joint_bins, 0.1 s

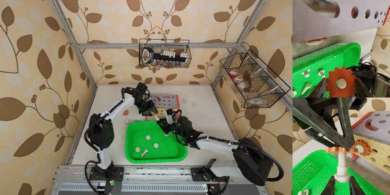R joints 42 77 30 29 -11 16, 275 -16 154, 56 77 -31, 69 -64 -33, 24. L joints -28 107 97 -62 37 -33, 318 21 184, -7 -64 -76, 2 -77 64, 50. Camera -112 57 875, 63 2 -77, 1 -100 -1

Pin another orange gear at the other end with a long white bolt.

128 128 128 128 128 128 1 127 126 124 131 127 127 22
